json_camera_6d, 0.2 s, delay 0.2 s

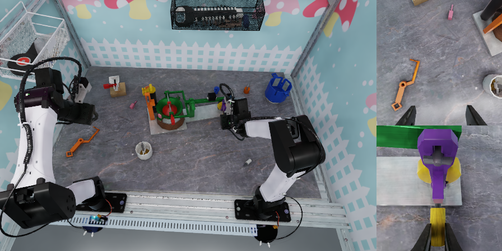R 175 -35 992, -15 -17 97, 98 -17 13, 15. L -353 -36 762, 9 9 99, 98 16 -10, 53. Camera 845, 1 -56 -83
{"right": {"position": [0.175, -0.035, 0.992], "rotation": [-0.142, -0.971, -0.191, 0.978, -0.168, 0.126], "gripper": 0.015}, "left": {"position": [-0.353, -0.036, 0.762], "rotation": [0.163, -0.984, 0.072, 0.983, 0.155, -0.100], "gripper": 0.053}}

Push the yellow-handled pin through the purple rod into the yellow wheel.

{"right": {"position": [0.174, -0.045, 0.998], "rotation": [-0.134, -0.972, -0.191, 0.980, -0.159, 0.123], "gripper": 0.000}, "left": {"position": [-0.353, -0.036, 0.762], "rotation": [0.161, -0.984, 0.073, 0.983, 0.153, -0.100], "gripper": 0.054}}
